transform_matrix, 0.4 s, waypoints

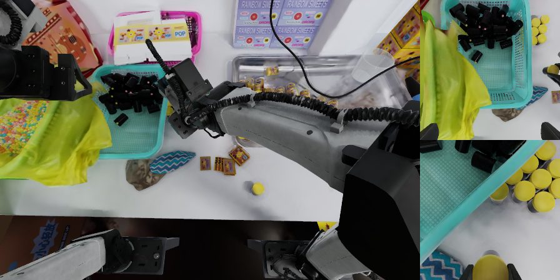R 343 93 100, 38 42 -82, 72 -69 -1, 31. L 281 278 304, 47 0 -88, 0 -100 0, 94. Camera 57 0 554, 44 2 -90, 2 -100 -2
right matrix: 0.576 0.721 0.384 0.343 0.588 -0.692 0.418 0.093 0.567 -0.015 -0.823 0.100; gripper: 0.031
left matrix: 0.884 -0.002 0.467 0.281 0.000 -1.000 -0.004 0.278 0.467 0.003 -0.884 0.304; gripper: 0.094

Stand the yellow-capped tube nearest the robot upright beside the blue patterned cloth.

right matrix: 0.590 0.709 0.385 0.333 0.586 -0.705 0.399 0.082 0.555 -0.010 -0.832 0.101; gripper: 0.025
left matrix: 0.884 -0.002 0.468 0.281 0.000 -1.000 -0.004 0.278 0.468 0.003 -0.884 0.305
